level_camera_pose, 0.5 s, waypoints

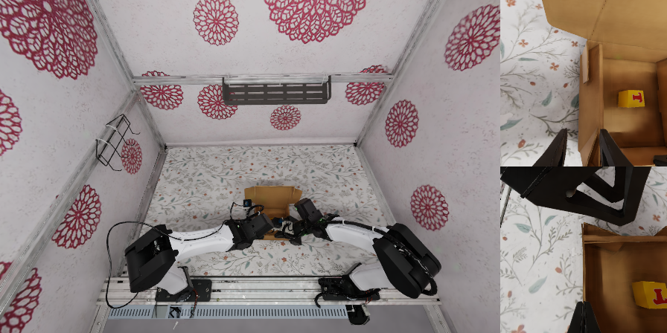R 95 839 314, -72 69 1, 3 1 100, 2. L -5 815 349, 15 80 59, 99 -16 -3, 33. Camera 891, -2 78 63, 100 2 0
R524710329428569501503501600002 L499704337515580559599484497033

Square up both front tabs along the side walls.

R524710329428569501503501600000 L497704337511581558599488498034
